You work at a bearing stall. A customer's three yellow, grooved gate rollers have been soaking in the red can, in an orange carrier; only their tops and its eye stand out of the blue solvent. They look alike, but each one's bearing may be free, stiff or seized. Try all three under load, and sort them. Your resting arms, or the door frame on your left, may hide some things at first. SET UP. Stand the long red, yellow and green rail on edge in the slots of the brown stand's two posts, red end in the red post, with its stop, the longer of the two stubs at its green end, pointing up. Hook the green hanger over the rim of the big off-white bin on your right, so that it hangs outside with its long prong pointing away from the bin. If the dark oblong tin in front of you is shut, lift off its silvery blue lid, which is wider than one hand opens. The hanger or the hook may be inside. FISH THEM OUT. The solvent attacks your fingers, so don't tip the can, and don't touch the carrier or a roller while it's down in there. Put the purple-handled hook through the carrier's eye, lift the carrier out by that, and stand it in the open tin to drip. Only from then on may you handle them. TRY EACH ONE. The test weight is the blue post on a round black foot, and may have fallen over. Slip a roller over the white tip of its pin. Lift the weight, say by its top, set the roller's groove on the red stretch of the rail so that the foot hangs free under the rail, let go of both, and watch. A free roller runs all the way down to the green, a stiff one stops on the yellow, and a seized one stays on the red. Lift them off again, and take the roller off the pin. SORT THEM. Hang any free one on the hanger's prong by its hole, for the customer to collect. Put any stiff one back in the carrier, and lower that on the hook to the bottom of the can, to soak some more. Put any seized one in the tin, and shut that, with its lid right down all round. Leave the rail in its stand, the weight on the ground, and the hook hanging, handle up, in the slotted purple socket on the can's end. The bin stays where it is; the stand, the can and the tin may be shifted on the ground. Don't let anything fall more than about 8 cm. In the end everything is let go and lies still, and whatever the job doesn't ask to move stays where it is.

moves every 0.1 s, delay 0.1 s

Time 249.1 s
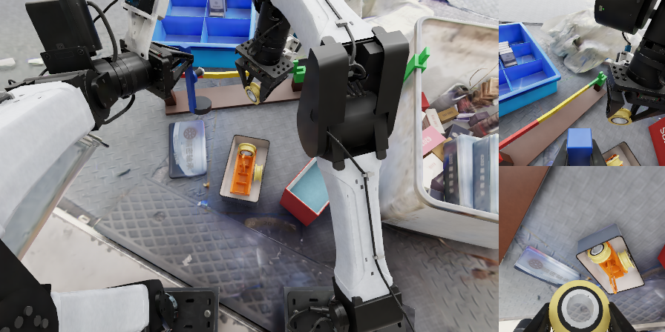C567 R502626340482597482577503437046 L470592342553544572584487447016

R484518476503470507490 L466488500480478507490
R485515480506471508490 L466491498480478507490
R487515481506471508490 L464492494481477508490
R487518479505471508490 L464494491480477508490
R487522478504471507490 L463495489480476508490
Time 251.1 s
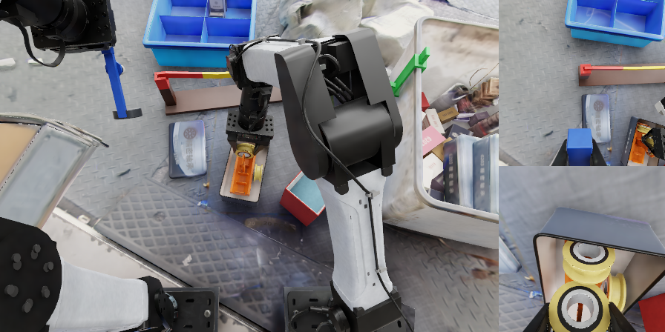C567 R498649320485596475599514493046 L441582338495585553599499512016

R501516494496500499490 L496498495498497501490
R501515494496500499490 L496498497498498501490
R501515493495500499490 L497497498
R501515493495500499490 L497497498
R501513493496500499490 L497497498
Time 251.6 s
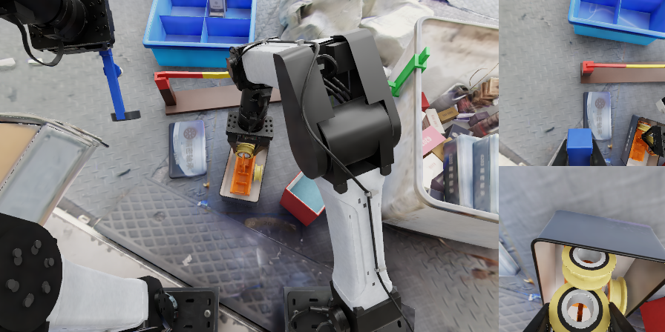C567 R498651320485596475599513493046 L441582337494586551599499514016

R499507496 L498498499
R499501499
hold
hold
hold
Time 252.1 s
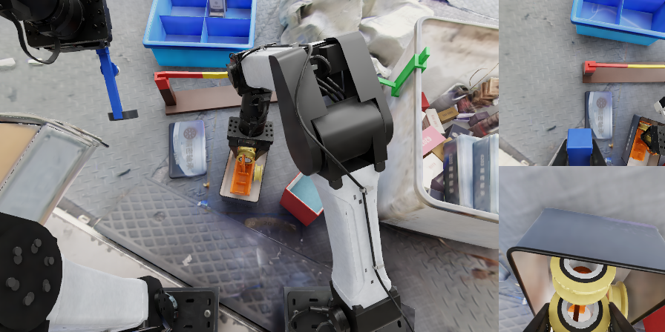C567 R498654319486595472599512493046 L440581337493586551599500515016

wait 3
R499503500
R499506500
R499509500
R500509499
R500510498
R500511498
R500511499
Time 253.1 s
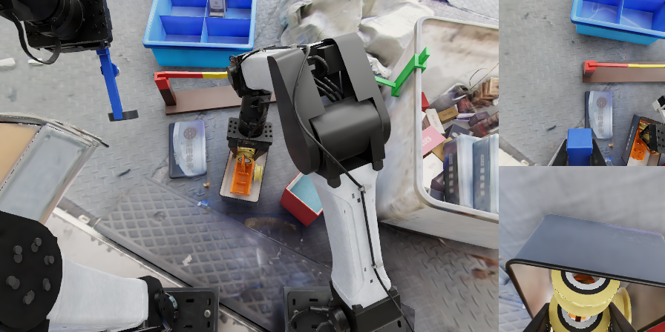C567 R498656319486595473599513493046 L440581337493586550599500515016

R500509498
R500506498
R500504498
R500503498
R500503498
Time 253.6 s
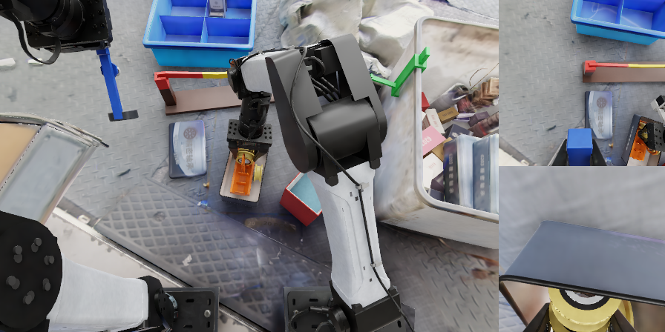C567 R498657320486595473599513493046 L440581337493586550599500515016

R500503498
R501503498
R501502498
R500501498
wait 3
R500500500499500500514
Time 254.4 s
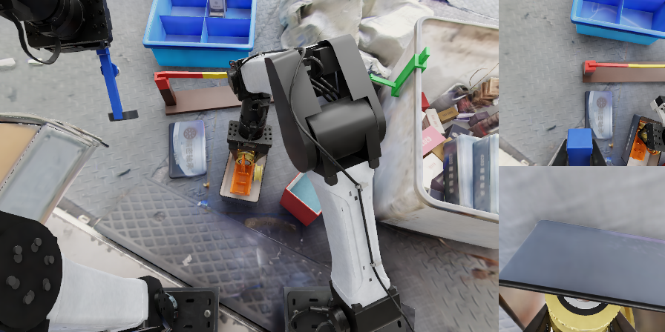C567 R498658319486595472599513493046 L440581337493586550599500515016

R500500500499500500511
R500500500499500500508
hold
hold
hold
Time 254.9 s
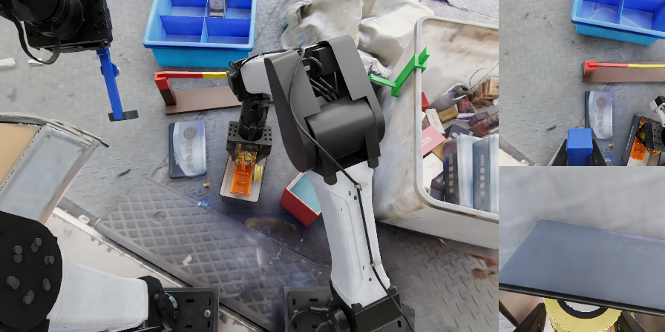C567 R498658319486595472599513493057 L440581337493586550599500515016

R503476504502500500500
R505455506503500501500
R506451516507504500500
R505450527512507498500
R505466527513507498500
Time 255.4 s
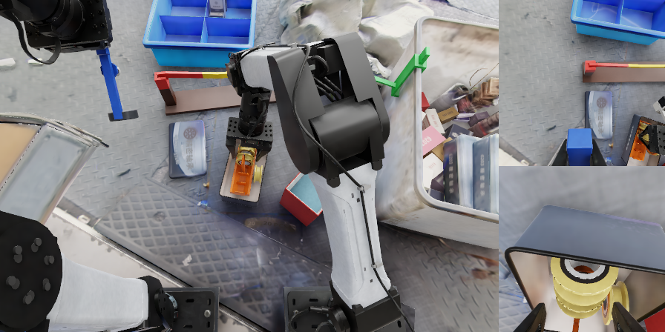C567 R498650321485595473599513491057 L440581337493586550599500515016

R506483519510506497500
R506495511507505497500
R505499511507504498500
R504502510508503498500
R503503510508503498500
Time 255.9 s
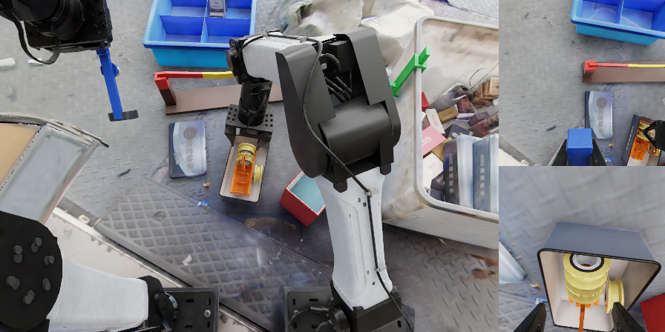C567 R498649324486597479598511487057 L440581337493586550599500515016

R503501510507502499500
R503497511507502499500
R503496510506501499500
R503496508506501499500
R503495508505501499500
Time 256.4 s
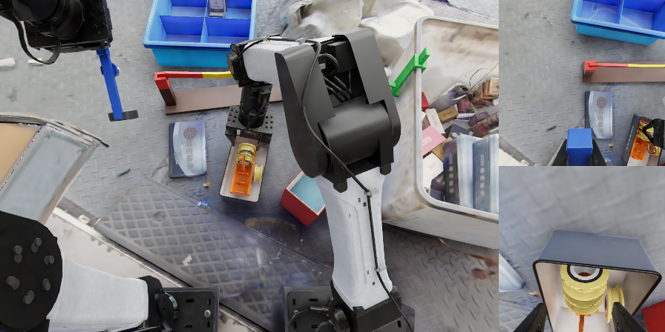C567 R498650325486597481598511486057 L440581337493586550599500515016

R503495507505501499500
R502494506504501500500
R501494505504500500500
R500493504503500500500
R500494504
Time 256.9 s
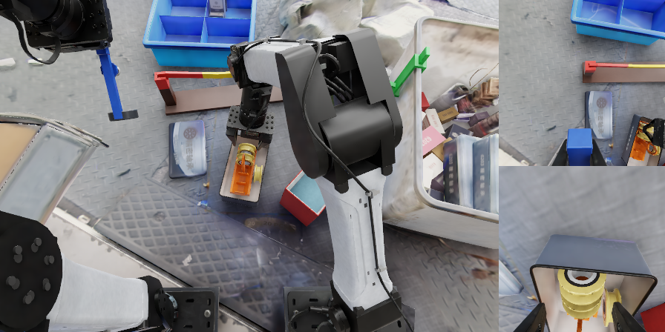C567 R499651325487598484598510485057 L440581337493586551599500515016

R500496502
hold
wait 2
R499514500
R498528501498500500500
R497532501
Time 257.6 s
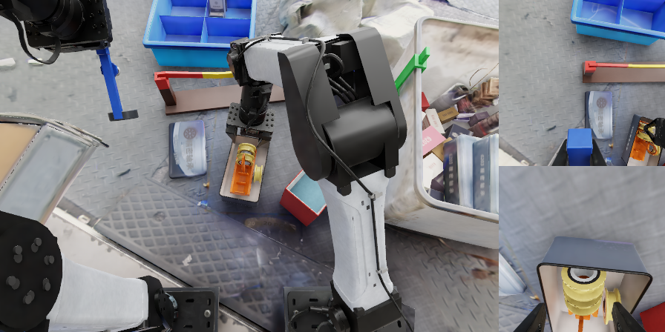C567 R498649327487598486598511486057 L440581337493586551599500515016

R498535499498500499500
R499532494
R501526492
R502522491
R502518493
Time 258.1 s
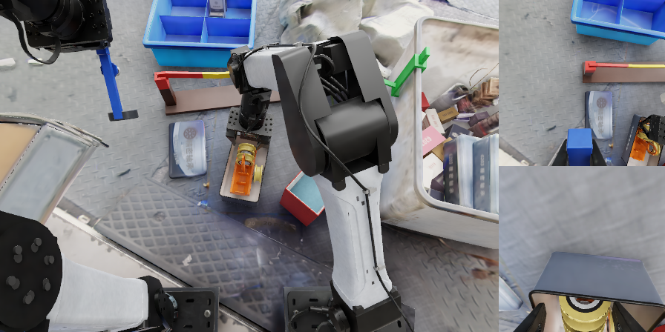C567 R498656327486598488598512485057 L440581337493586551599500515016

R501515495
R501514495
R502514494497500499500
R502514493497500499500
R502514493497500499500
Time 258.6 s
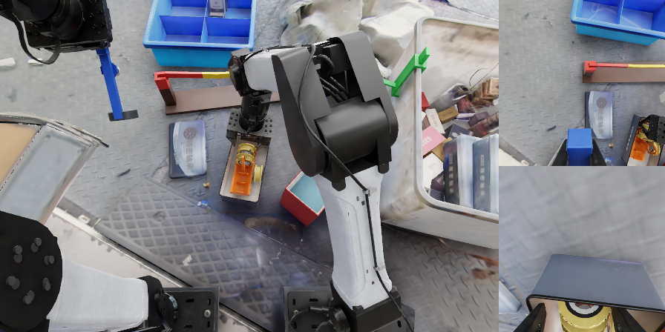C567 R498657327486598488598512485057 L440581337493586551599500515016

R502512494497500499500
R500507497498500499475
R500502499499500500475
R499498501500500500486
R499498500500500500487
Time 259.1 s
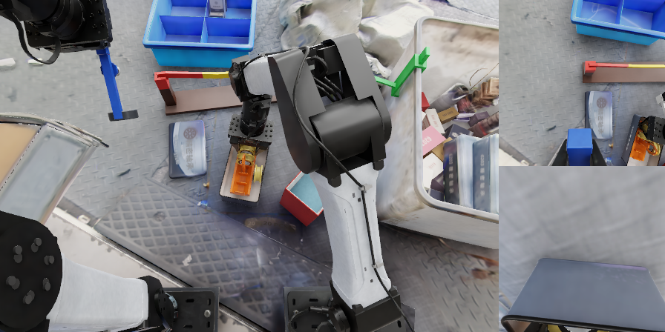C567 R499660326487598486598511485045 L440581337493586551599500515016

R499498500500500500487
R500483501501501500490
R501469501502502501490
R501456501503502501490
R503446502503507501490 L515495502504505499490
R505440505503511501490 L529491504508510497490
R505446505503513500490 L536488504510512497490
R506451507502518499490 L546488499513517494490
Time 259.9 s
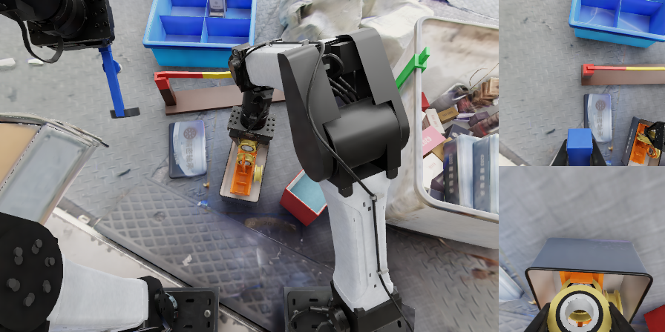C567 R499650325487598487597510479045 L442581338494585553599499512016

R507454509502522499490 L549487495516521492490
R507455512502525499490 L549488493518523491490
R507454514502527499490 L550487494519525491490
R507454514503528499490 L551486496520526490490
R507455512502528498490 L552486496521527490490
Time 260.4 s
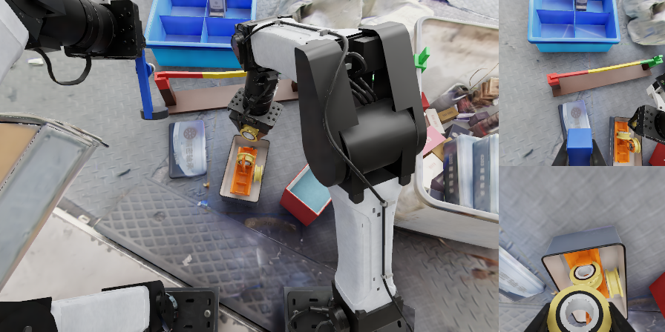C567 R501639329487599490587507452045 L459580335516574565599490487016

R508455509502528498490 L551487495522527489490
R509455509502528498490 L552486494522527489490
R510455507503528498490 L550487494523527489490
R511454506503529498490 L548487494523527489490
R510458505502528498490 L544496495522527489490
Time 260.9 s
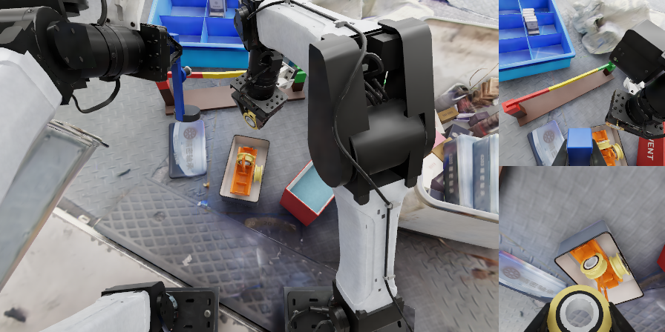C567 R502630332488599492567503426045 L473582333542558570590484459016

R508462505502528498490 L542504495521527489490
R507466504501527498490 L539507494521527489490
R508467504500527498490 L536508493521527488490
R506471506501520498490 L532513493522527488490
R504477508502513499490 L527517491523527488490
